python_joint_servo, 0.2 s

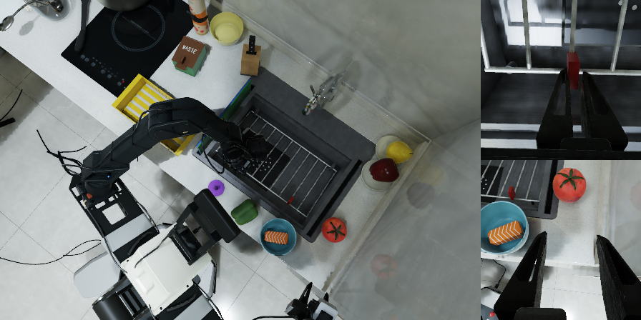R joints -8 40 -29 -1 23 -12, 266 -289 430, 74 27 -61, 34 -94 -1, 39. L joints -35 115 -81 30 18 -45, 337 137 190, 2 1 -100, 25 -97 0, 8. Camera 218 -44 1320, 12 15 -98, 78 -62 0
right.servo_j([-0.144, 0.692, -0.513, -0.021, 0.410, -0.216])
right.gripper.move(0.039)
left.servo_j([-0.604, 2.000, -1.416, 0.519, 0.318, -0.793])
left.gripper.move(0.008)

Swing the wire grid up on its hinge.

right.gripper.move(0.040)
left.servo_j([-0.632, 1.900, -1.477, 0.576, 0.426, -0.785])
left.gripper.move(0.000)
